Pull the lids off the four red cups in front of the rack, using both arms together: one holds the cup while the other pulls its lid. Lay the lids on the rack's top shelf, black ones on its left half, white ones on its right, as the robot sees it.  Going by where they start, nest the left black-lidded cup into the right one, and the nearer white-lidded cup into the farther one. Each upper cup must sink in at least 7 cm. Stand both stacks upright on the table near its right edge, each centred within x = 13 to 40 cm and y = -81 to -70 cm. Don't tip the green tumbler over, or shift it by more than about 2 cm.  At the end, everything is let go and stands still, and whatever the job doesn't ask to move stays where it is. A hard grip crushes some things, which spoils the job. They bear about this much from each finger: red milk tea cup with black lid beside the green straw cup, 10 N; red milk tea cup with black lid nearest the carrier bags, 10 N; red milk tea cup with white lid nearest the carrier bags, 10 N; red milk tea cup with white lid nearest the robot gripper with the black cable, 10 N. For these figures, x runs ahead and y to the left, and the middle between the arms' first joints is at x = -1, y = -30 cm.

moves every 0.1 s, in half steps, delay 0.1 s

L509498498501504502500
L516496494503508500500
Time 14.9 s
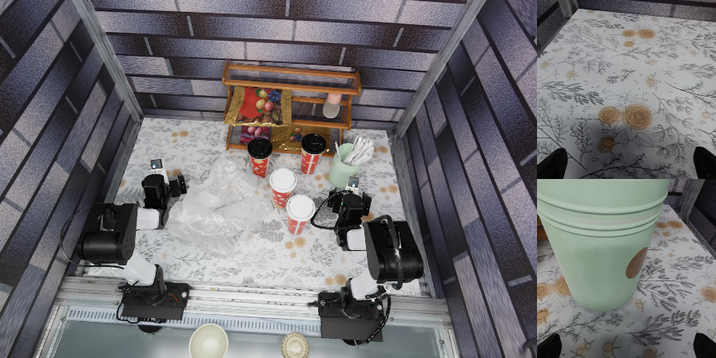C559 R579732380527540588596488476095 L411733393486545588599498516095

L531494490506516500500
L545486488508524501500
L565472487515536503500
L579458488521544500500
L589454484524548500500
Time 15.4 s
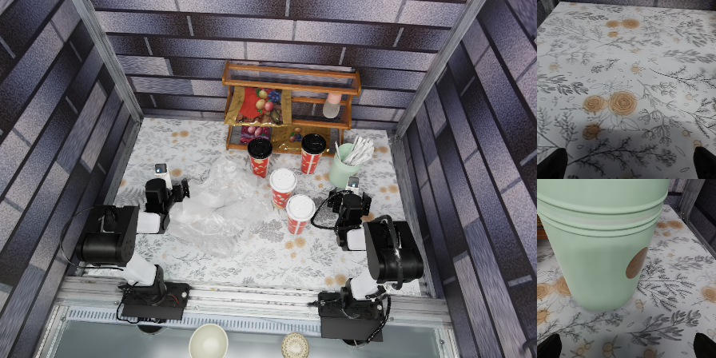C559 R579732380527540588596488476095 L417735390496546589600497506095

L596452483526552499500
L599452481527554498500
L598452479527554498500
L600450478527556495500
L601448477527556495500
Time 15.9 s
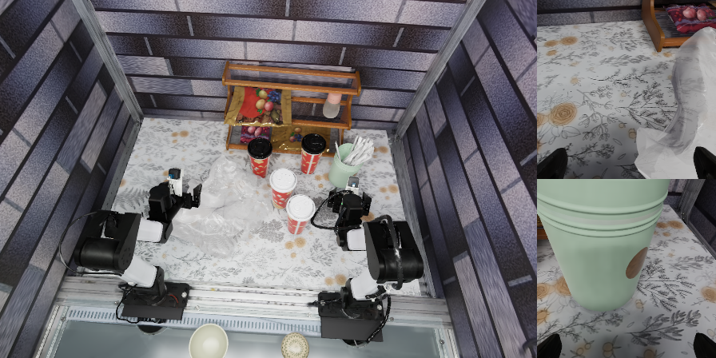C559 R579732380527540588596488476095 L433731385523538590597496476095

L601448474528556492500
L603452470526556494500
L602458468525556492500
L600464467522556492500
L598466466521556490500
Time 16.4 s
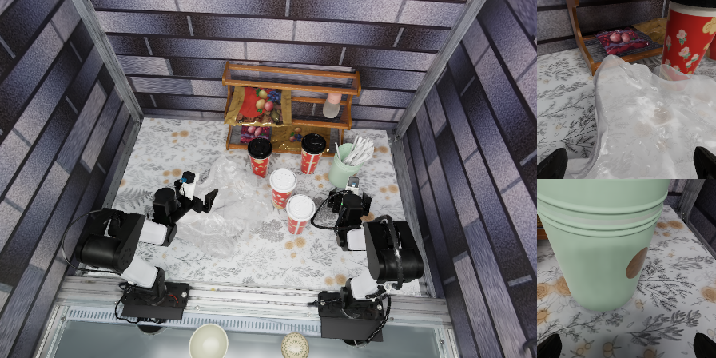C559 R579732380527540588596488476095 L451726381553526581584496446095

L599458468522556489500
L600452470522556486500
L602450471524554485500
L599452468523554483500
L596456468520554483500
